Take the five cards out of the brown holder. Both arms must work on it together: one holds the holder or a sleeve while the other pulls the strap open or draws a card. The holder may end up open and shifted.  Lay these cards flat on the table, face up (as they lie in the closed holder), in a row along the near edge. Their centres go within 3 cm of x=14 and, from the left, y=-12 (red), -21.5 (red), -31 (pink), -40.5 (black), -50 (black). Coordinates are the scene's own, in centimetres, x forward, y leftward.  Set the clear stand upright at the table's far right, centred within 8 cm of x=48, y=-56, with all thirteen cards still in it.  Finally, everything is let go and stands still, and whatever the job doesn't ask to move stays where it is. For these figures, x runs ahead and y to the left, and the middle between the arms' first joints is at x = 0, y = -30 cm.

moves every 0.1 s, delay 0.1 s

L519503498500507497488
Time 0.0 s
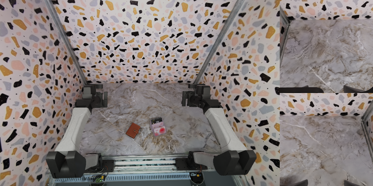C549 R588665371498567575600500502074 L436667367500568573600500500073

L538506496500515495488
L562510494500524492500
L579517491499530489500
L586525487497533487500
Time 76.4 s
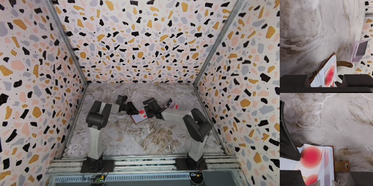C549 R523717376467574559588501548024 L503716379579555527552416517017

R505505496 L509498496502502493500
R505505496 L509494497503502490500
R506505496 L508493495503502489500
R505505496 L505497492502502489500
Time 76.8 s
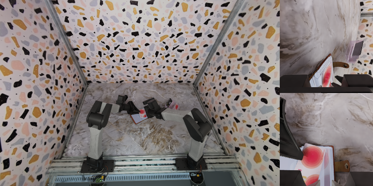C549 R523717376467574559588501548024 L505714380582550528548413514017

R506505496 L504499490501502489500
R505505496 L504501490500502491500
R505505496 L502502491499502494500
R505505496 L501502492499501496500
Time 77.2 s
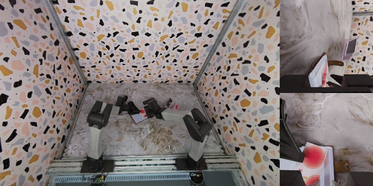C549 R523717376467574559588501548024 L507713379586542529541409512017

R506505496 L500503492
R506505496 L499504492
R505505496 L499505491
R505505496 L499505492
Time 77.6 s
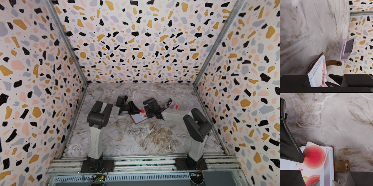C549 R523717376467574559588501548024 L507713379587540529539409511017

R506505496 L499503496
R505505496
R505505496
R505505496
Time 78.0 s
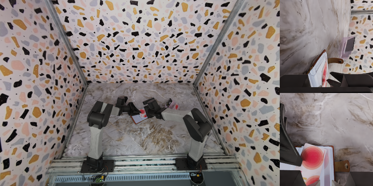C549 R523717376467574559588501548024 L507713378587540528538408512017

R506505496
R506505496
R505505496 L501500500500500501482
R505505496 L501500500500500501482
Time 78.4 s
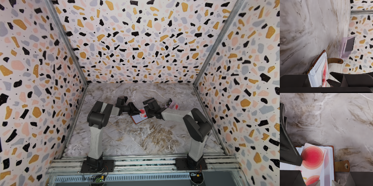C549 R523717376467574559588501548024 L507713378587540528538408512004

R506505496
R506505496 L501499500
R505505497 L500497499
R505505496 L498496499
R505505496 L494493497
R505505496 L490490496499500502500
R506505496 L485488494499500504500
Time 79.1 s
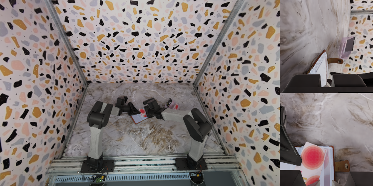C549 R523717376467574559588501548024 L506713378588540527538408513000

R506505496 L484486492499500505500
R505505496 L485484491499501505500
R505505496 L489486492500501504500
R505505496 L491487493500501504500
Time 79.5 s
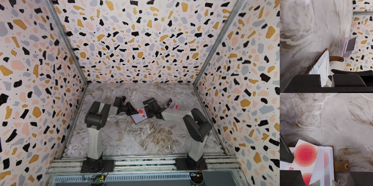C549 R523717376467574559588501548024 L502712377586543527540410515000

R505505496 L492487493500501504500
R506505496 L491486493500501504500
R506505496 L490485494501500504500
R505505496 L491485495501500504500
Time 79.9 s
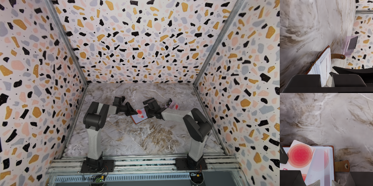C549 R523717376467574559588501548024 L500712375585546525543411516000

R505505496 L494486497502500503500
R505505496 L496487498502500503500
R506505496 L497487499503500502500
R506505496 L497487500503500502500
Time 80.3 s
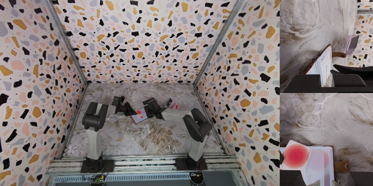C549 R523717376467574559588501548024 L499711374585547524544412517000

R505505496 L498487500503500502500
R505505496 L498488501503499501500
R505505496 L499492503503499501500
R506505496 L499498503
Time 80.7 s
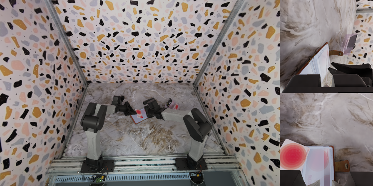C549 R523717376467574559588501548024 L499708373585547525545412515000

R506505496 L499502502
R506505496 L499503501
R505505496 L499502501
R505505496
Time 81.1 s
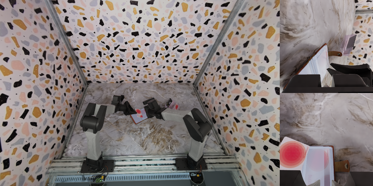C549 R523717376467574559588501548024 L498708374584548526546412515000

R505505496
R505505496
R505505496
R505505496
R502505498498500498492 L492494490500502501500
R498505500498500498492 L484487480500505502500
R496505499 L471485461499508502500
R495504498498500498505 L463483447499511502500
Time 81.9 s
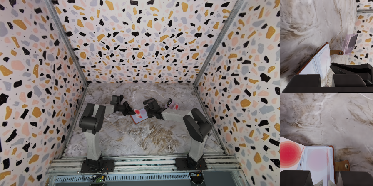C549 R523717376468574559588501547013 L495707372583550525548413514000

R492505496 L460489434498514501500
R492504497 L460495427497516501500
R491505496497499503500 L461500423496517501500
R490505496495499507500 L462502421496518500500
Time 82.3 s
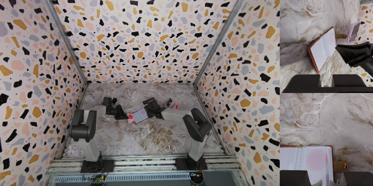C549 R523717376469575559588501547015 L481704357582554519553416509000

R489504495493499511500 L465503423497517499500
R487504494491499515500 L468505424498516498500
R486503493489498518500 L475508431499512497500
R485503493489497520500 L480510439500509497500
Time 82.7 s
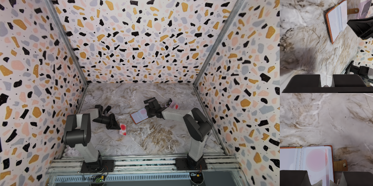C549 R523717376466575556589507545015 L468706336582557507557418506000

R485502493490496520500 L487512453502507497500
R484501492491496520500 L491514464503505498500
R484501492491496520500 L495514476504504500500
R484501492491496519500 L497513484503503500500
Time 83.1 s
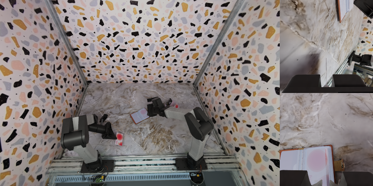C549 R523717376454573550587526542015 L463711320584554502554416505000

R482501491493496516500 L499509493503503501500
R481501491494496513500 L499506499504502501500
R480500491495496513500 L499504501503501501500
R481499491494496513500 L499504501
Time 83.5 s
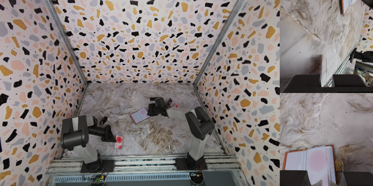C549 R523717376447571547584537540015 L463712318584554501554416503000

R482497491494496514500 L499504502
R481494491494495514500 L499504502
R480492490494495514500 L499503502
R478489489494495515500 L500502502
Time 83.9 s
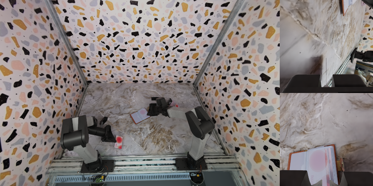C549 R522717376442568544581545537015 L463712318584554502554416502000

R477486488495495515500
R475484487495494516500
R474481487496494514500
R474478487497494511500
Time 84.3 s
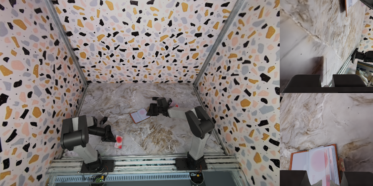C549 R521716375437566541578553533016 L463713318584555502555416501000

R477479490499494509500
R479480492501494508500
R480480494502494508500
R481480495503494507500
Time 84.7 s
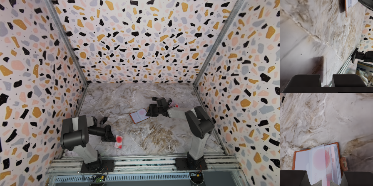C549 R519716373435566539576557531016 L463713318584555502555416501000

R482480496503494507500
R482480496503494507500
R484481498504495506500
R489482503504498505500
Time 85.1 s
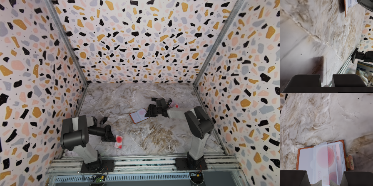C549 R516715370432565535574559533016 L463713318584555502555416501000

R494483508505500504500
R497484511505501503500
R498485511506501503500
R498485511506501503500
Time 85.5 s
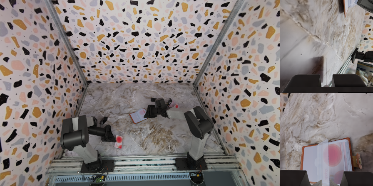C549 R515715369431564533572561534016 L463713318584555502555416501000

R498485511506501502500
R498486510505501502500
R498489508504501502500
R499493506503501501500
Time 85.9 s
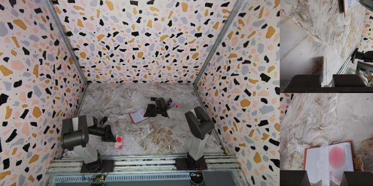C549 R514712370430562535571561535016 L463713318584555502555416501000

R500498503
hold
R501502500
R501502500
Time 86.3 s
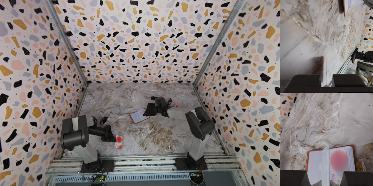C549 R514711371429560536570561537016 L463713318584555502555416501000

R501502500
R501502500
R501502500
R501502500
R501502500
R501502500
R501502500
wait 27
R494500496 L500500499500500500522
R488499493 L500500500500500500522
R483496491500500499500 L498505499500500500518
R479492489501499498500 L497510500
R477491487501499497500 L492511500
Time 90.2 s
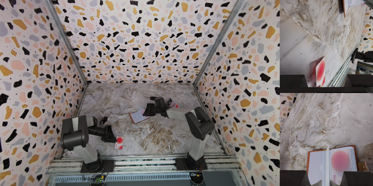C549 R512710371430561537571560537016 L463713318584555502555416501022

R478491486501500496500 L486511501
R479491486501501495500 L477506501
R479491485502502494500 L471500501
R479488485502502494500 L471481508502499501500
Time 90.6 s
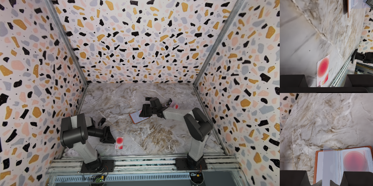C549 R504709367431563537573556540016 L459714318584554504554416504022

R480487486503502494500 L475465513502497501500
R486482489503502494500 L494459528501493501500
R491479492503502494500 L512458543501490501500
R506476499502502495500 L530468556500486500500
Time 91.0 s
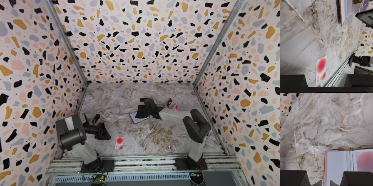C549 R497706364435565539576550542016 L453706323583555510555417505022

R518473504501502497500 L541477565499482498500
R535475511505501491500 L544486574501478497500
R547477519509501484500 L545489580502476497500
R555485524513500478500 L548491581503476496500
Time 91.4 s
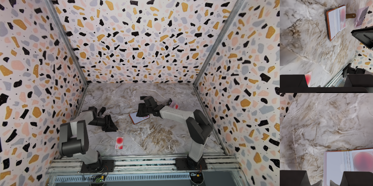C549 R501701366440569541580545540016 L466700336580558517556419514022

R558493524514499475500 L549493579503476497500
R554504519512498478500 L547497574503478498500
R550509516509498482500 L544501570502480499500
R539513512507498488500 L539504562502484499500
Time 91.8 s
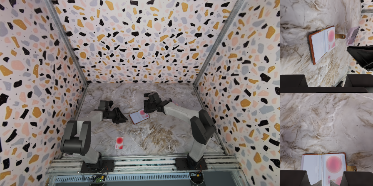C549 R516701375455574550587524543016 L482699353577557529552418522022

R531520506504498492500 L535500558504488500500
R520522500502497496500 L532497551506491499500
R510518501503497499500 L530499544506494499500
R503516503504497501500 L525507534505495499500
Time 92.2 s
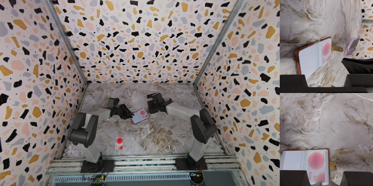C549 R526707377462577550589516543016 L493701364574557535550418528022

R499517503504498501500 L520515529505496500500
R499520502503498501500 L510519522504497500500
R499523501502498501500 L503520518505497500500
R500524500 L498517515505498500500
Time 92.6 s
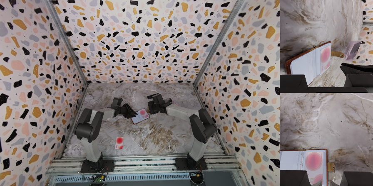C549 R526709378461576552588515544016 L498706368574558536550418529022

R500523499 L496516511505498500500
R500520500 L496518507503499500500
R500517500 L495519504
R500515499 L495516505
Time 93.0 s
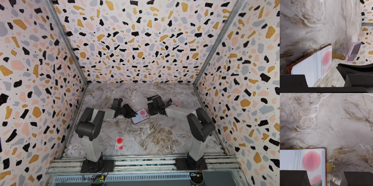C549 R526714378461576552588515544016 L498708369574556537549417527022

R501514499 L496512506
R501513498 L498509506
R501513498 L498509506
R502512497 L498510505
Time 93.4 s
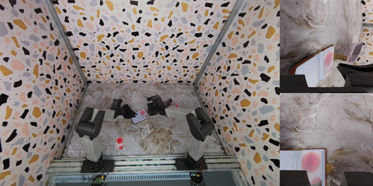C549 R525715378460575553588515544016 L498709369574556538549417527022

R502512497 L498510505
R502511496 L498508504
R502511496 L499505503
R502510497
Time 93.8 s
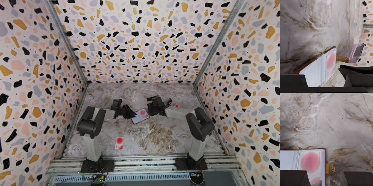C549 R526716378460575553588515545016 L497711370573556539549417528022

R500506499
hold
R498498501
R499498500
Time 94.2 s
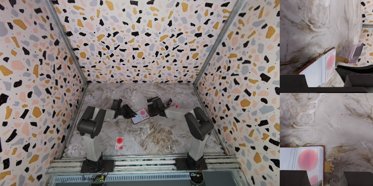C549 R526718378461575553588514545016 L497711371573555539549417526022

hold
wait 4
R499499498500500500508
R498499498500500500508
R498501498500500500505
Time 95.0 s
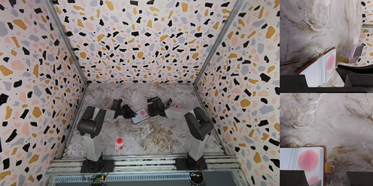C549 R526718378460575553588514545024 L497711371573556539549417526022

R498503498
R499505497
R499506497
R499506497
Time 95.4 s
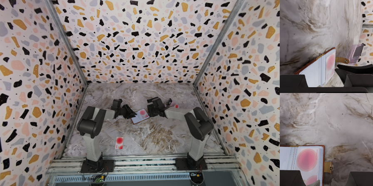C549 R526719377460575553588514545024 L497711371573556539549417526022

R499505496
R498505496
R496505495
R495505495
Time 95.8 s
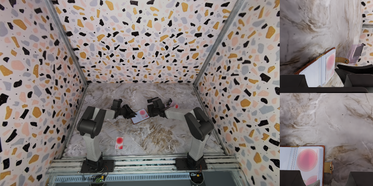C549 R526719377460574554588515546024 L497711371573556539549417526022

R495505495
R493505493500500497500
R491505492501500495500
R488504491503500491500
R488504491505501487500
R491504492504501487500
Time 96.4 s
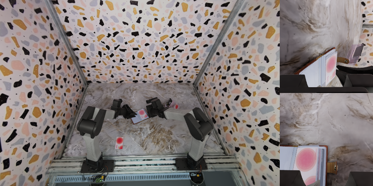C549 R524718376461574555588511547024 L497711371573556539549417526022

R496505495503502490500
R502505498501502492500
R505506500500502493500
R505506500499502494500
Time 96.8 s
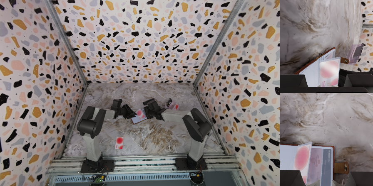C549 R521718375464574557588506548024 L497711371573556539549417526022

R505506500499502494500
R505506500499502494500
R505506499499502494500
R504506498499502495500
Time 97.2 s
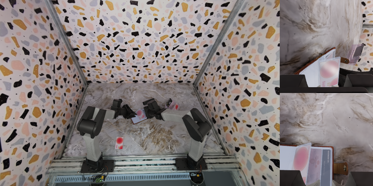C549 R521718375466574558588504547024 L497712371573556539549417526022

R504506498499501496500
R504505498498501497500
R504505498
R504505498
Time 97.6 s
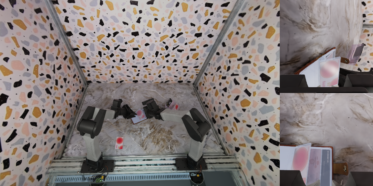C549 R521718375468575558588501547024 L497712371573556539549417526022

R504505498
R504505498
R505504499
R507504500
R509504501498500500500
R511503501497500502500
R513503503496500504500
R515504504495500506500
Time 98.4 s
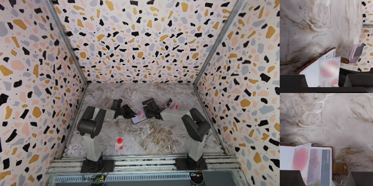C549 R521718376467575557588503547024 L497712371573556539549417526022

R516502505495500507500
R515501504495500507500
R510500500496499506500
R502495497497497507500
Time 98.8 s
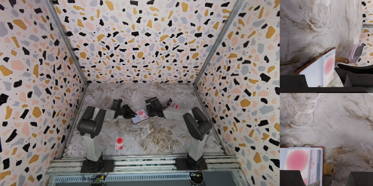C549 R526719378466576556589507544024 L497712371573556539549417526022

R502493496497497507500
R501491496497497507500
R500490496498498506500
R498489495499497506500
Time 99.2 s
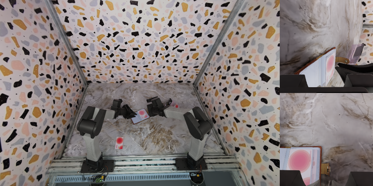C549 R528719379465577554589510544024 L497712371573556539549417526022

R495487497500497507500
R493486499501497507500
R493485500502497507500
R492484500502497508500
